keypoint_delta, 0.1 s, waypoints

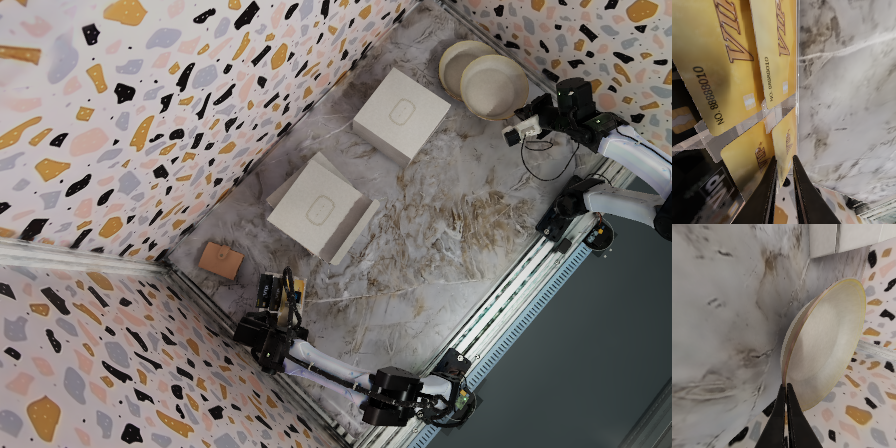R 504 1075 486, -38 78 50, -47 -63 62, 3. L -121 1107 -113, -1 100 -1, 98 0 -18, 16. Camera 1164, 0 99 16, 100 0 0

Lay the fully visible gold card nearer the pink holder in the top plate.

R501501500509512488489487513 L504497498506499500498500503
